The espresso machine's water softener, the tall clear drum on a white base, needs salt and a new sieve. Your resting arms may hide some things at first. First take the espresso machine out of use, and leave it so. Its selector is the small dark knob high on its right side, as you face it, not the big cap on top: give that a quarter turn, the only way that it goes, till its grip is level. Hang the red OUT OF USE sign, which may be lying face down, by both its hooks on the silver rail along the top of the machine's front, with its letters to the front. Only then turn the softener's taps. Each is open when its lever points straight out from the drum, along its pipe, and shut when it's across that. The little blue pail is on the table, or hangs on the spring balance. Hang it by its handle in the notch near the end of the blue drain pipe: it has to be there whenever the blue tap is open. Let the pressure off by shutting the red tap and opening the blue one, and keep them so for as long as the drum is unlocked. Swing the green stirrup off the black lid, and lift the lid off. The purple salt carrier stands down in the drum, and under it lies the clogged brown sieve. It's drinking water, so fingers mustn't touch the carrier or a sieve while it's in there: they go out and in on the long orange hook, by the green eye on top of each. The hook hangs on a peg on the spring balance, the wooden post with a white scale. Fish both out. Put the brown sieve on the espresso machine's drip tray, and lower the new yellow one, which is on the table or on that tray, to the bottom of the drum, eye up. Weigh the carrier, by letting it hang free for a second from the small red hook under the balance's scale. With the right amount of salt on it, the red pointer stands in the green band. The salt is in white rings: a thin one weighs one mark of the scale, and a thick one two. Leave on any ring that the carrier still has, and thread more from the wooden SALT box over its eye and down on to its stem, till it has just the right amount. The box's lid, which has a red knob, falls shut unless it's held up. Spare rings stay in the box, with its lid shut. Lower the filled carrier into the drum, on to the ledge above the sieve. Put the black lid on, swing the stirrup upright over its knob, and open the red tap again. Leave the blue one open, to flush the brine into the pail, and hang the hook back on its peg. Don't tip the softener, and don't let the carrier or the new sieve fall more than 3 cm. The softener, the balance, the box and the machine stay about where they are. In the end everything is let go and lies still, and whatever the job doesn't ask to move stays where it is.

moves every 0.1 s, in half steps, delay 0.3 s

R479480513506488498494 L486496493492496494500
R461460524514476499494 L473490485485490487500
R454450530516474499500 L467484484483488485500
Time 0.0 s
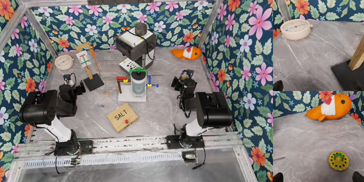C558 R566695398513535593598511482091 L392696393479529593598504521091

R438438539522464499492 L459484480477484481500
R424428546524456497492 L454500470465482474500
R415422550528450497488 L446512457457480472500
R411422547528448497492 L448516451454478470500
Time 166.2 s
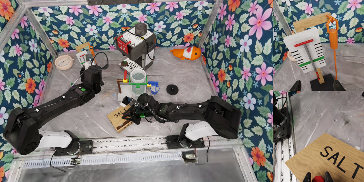C558 R474692334416555504523528593016 L427655390466523591593523529044

R496486508461496474490 L498538428455544512505
R494488508461496474490 L502540424455544512505
R493488510461496474490 L508540420455544512500
R493488512463496474490 L510538418457544512500
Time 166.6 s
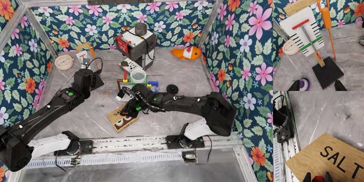C558 R472688337424565494528541587016 L425658381481539590595531506047

R493490512465494476490 L510538416457542510500
R493490512465494476490 L512540415457542510500
R493490512465494476490 L515540413457542510500
R493492512465494476490 L515540409460542508505
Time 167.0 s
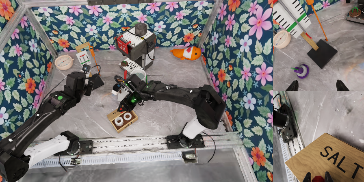C558 R469685340433572482533551579016 L426663370496556583592535481051

R491492514465496476490 L515538407460542508505
R487494513467496476490 L517536405460544508505
R485496515471496476490 L519536405460544508500
R487498515471498478490 L517534409462542506500
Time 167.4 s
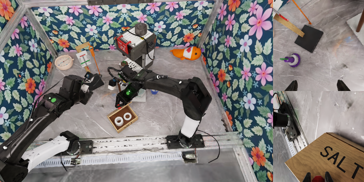C558 R466682344442576470540559570016 L427668359507571570584533457054

R491500516473498481490 L514532415464538506500
R493502514477498485490 L512524425470532504500
R495502510479496487490 L511518437474528503500
R498502506482496491490 L509516446478522501500
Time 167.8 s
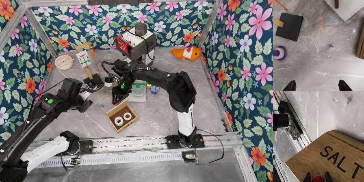C558 R463681347452577459548563561016 L429673348514584553572527437057

R500502506486498493490 L506512454482518499500
R502502504488498495490 L506510460484516499500
R502502502490498495490 L506508464486514499500
R504502502492498496490 L508508466486512499500
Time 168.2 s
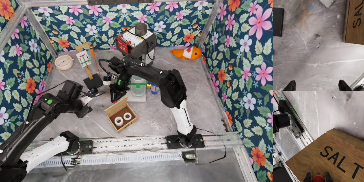C558 R461681350457577452553564555016 L430676340518590541564521426057

R504502500492498498490 L508508466486512499500
R506502500494498500490 L508506466488512499500
R506502500494498500490 L505504472490508497500
R504502500 L503500478492506498500
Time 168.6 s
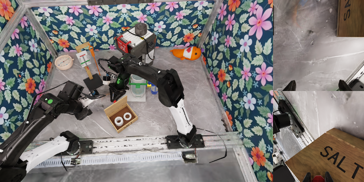C558 R461681350458576450554565554016 L430678337519592535559518421057

L503500482494504498500
R502502496 L503498484496504498500
L503498486
L503498486
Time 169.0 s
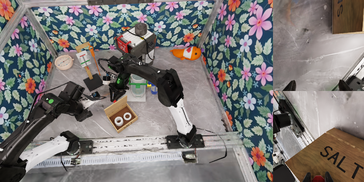C558 R461681350458576449554565554016 L430679335519593531557516419057

L501498488
L500496492
L500496494
L500498498
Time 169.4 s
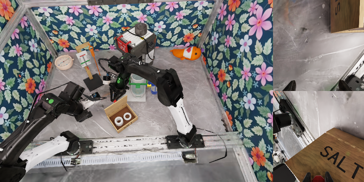C558 R461681351458575449553566553016 L431679334519593530556514419057

hold
hold
hold
hold
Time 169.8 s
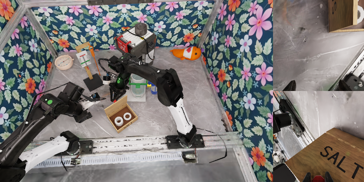C558 R461681351458575449553566553016 L431678333521593529556513418057

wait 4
R500500498496500498490 L521502489498496504500
R500500500494500496490 L539502478498494506500
L560502471496490508500
R500500500 L561504473496480508500
R500500500498500500490 L563504475496476508500
L539502488500474504500
L544504498502474500500
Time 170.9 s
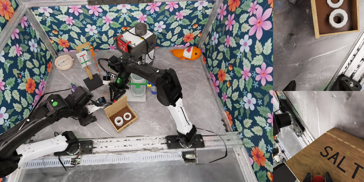C558 R460681351459575448554566553016 L439678328521594525548512413057

L556508505502476500500
L580508504502484498500
L570504508502486496500
L563520521502486496500
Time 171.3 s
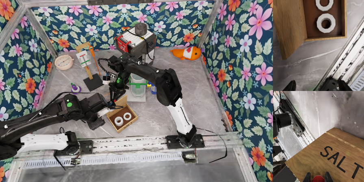C558 R460681351459575448554566553016 L448680324516596523552511415057

L560530533502490494500
L564536537500492494500
L548556535500494498500
L529570530
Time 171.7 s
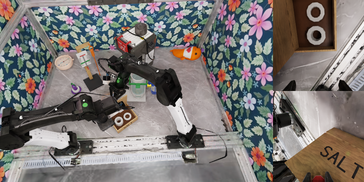C558 R460681351459575448554566552016 L458683323514597521554510416057

L511572523500496500500
L505576520500500502500
L511568525
L511558525
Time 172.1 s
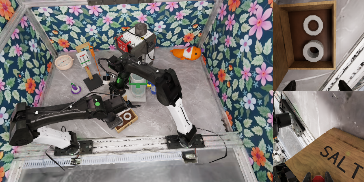C558 R460681351459575448554566552016 L465689327515597521556509417057

L505552524
L501536518
L497526512
L496518506
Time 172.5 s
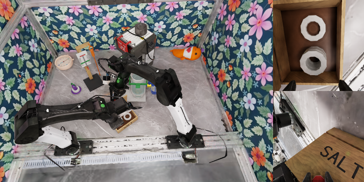C558 R460681351459575448554566552016 L466700330514597520555509417057

L490520503
L488520501500498506500
L488518501500498506500
L494510502
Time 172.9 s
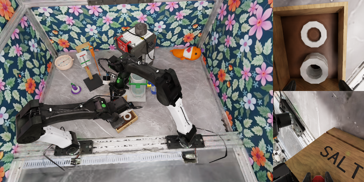C558 R460681351459575448554566552016 L468701332516597521555508417057

L500504504502500500500
L502512506
L504522508
L502520506
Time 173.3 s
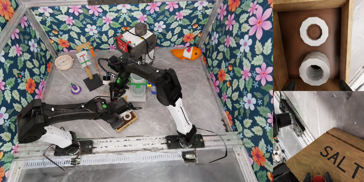C558 R460681351459575448553566553016 L467704331514597520555509417057

L504520506
L506514506
L506516508
L504512506
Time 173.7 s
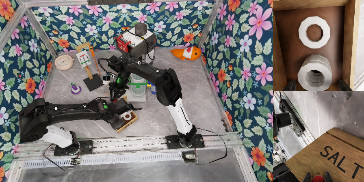C558 R460681351459575448553566553016 L467707332514597520555509417057

L504512506
L504512504
L504514504
L500510504
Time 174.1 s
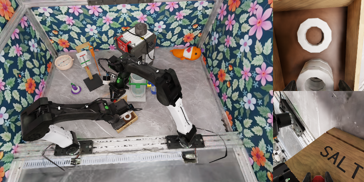C558 R460681351459575448553566553016 L467709333514597520555509417057

L498504504502498502500
hold
hold
hold
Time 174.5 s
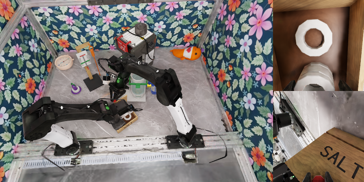C558 R461681351459575448553566553016 L467711333514597520555509417057

hold
L500500500
L502500498500502500500
L500506498
L496512498
L496510498
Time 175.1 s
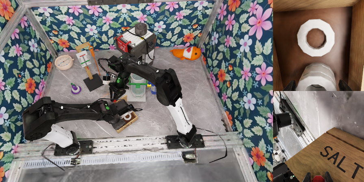C558 R461681351459575448553566553016 L467711333514597521555510417057

L494508498500500500500
L500502500
hold
hold
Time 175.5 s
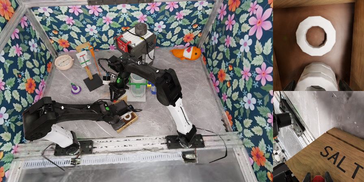C558 R461681351459575448553566552016 L467712333513597521555510417057

hold
hold
hold
L498500500500500500479
L500500500500500500479
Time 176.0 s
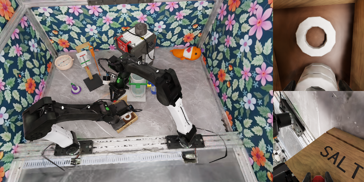C558 R461681351459575447553566552016 L467713333514597521555510417057

L500498500500500500487
L500498500500500500487
L500498500500500500487
L506464496502498498490
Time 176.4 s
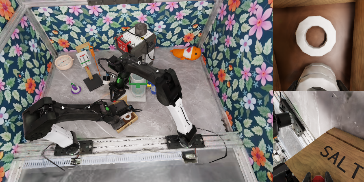C558 R461681351459575447553566552016 L466713333514597521555510417049

L510430495
L513396483
L518374471506498494490
L486368453504498496490
L447372445
L412406455496492508490
L398440467493490510490
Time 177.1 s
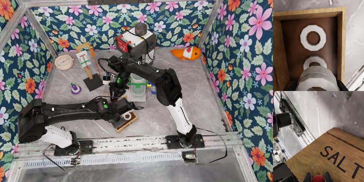C558 R461681351459575447553566552016 L470699331516596523555511417049

L393468474493492514490
L413484479493494512490
L412490489493490510490
L410492497494488508490
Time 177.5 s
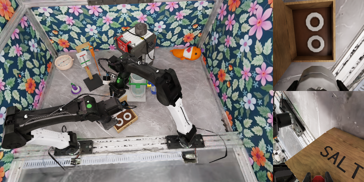C558 R461681351459575447553566552016 L460684325517596523556510418049

L402488501494486506490
L424490496494492504490
L430494504494490504490
L429502514494484504490
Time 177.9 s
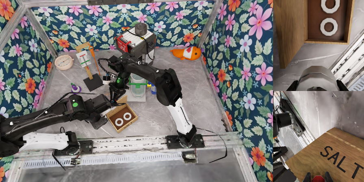C558 R461681351459575447553566552016 L447682325512596524563511423049

L421504524494478504490
L426502532498478500490
L434500539500480498490
L442502543500482498490
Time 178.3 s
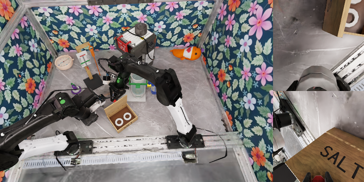C558 R461681351459575447553566552016 L436681328509597524571510430049

L447496549502484496490
L449490555506484494490
L449484561508482494490
L469480550510492495490
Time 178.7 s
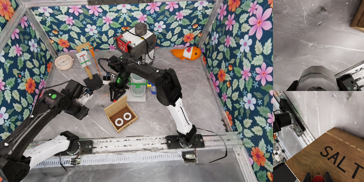C558 R461681351459575447553566552016 L421682336502597525585512448049

L471476557512492495490
L467478566512488495490
L452478576512480495490
L465480566512486497490
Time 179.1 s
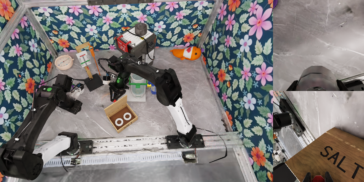C558 R461681351459575447553566552016 L411683341498597523591511461049

L468480570514486497490
L466480576514482499490
L455480590514476501490
L462480580514478501490
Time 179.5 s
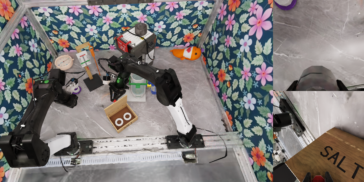C558 R461681351459575447553566552016 L403684349495598522595511472049

L468480584514478501490
L471480589514478501490
L471482603514476501490
L476484585514478501490
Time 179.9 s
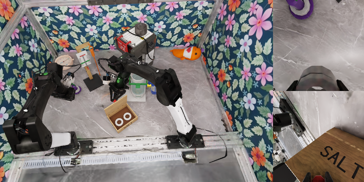C558 R461681351459575447553566552016 L397685359493597521598511482049

L478484585512478501490
L477482589512478499490
L477484597512478499490
L480486581512482499490
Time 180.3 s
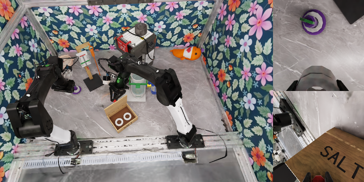C558 R461681351459575447553566552016 L393686371490597522599512491049

L487494563508484498490
L491500552506486498490
L493504550504488498490
L496504544504490496490
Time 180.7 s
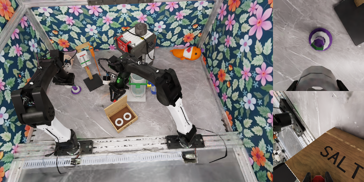C558 R461681351459574447553566552016 L391686383489597522599512499049

L498500540504492496490
L498492532506494498490
L501492526508496498490
L501496520508498498490
